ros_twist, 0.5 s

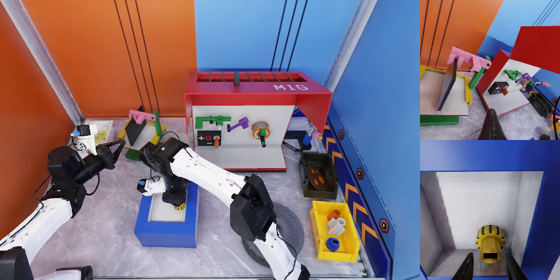R 250 41 136, 0 0 -100, 100 -4 0, 38. L 379 219 267, 82 -57 -9, -46 -74 49, 0. Camera -127 -58 873, 65 -1 -76, -1 -100 0

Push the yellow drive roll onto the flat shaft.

right_twist: {linear: {x: 0.000, y: 0.000, z: -0.024}, angular: {x: -0.01, y: 0.02, z: 0.00}}
right_gripper: {position: 0.038}
left_twist: {linear: {x: 0.000, y: 0.000, z: 0.000}, angular: {x: 0.00, y: 0.00, z: 0.00}}
left_gripper: {position: 0.000}
